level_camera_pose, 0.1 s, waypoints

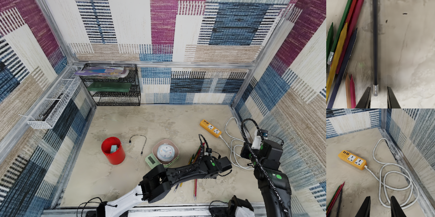R 442 636 339, 26 55 79, 95 0 -32, 29. L 260 840 288, 15 93 34, 97 -7 -25, 21. Camera 872, 2 74 67, 100 -2 0
R611659335526555579595500468029 L565710322515593534597493475021

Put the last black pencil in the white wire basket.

R611659335527554580595500468029 L564715323514593534597494476021
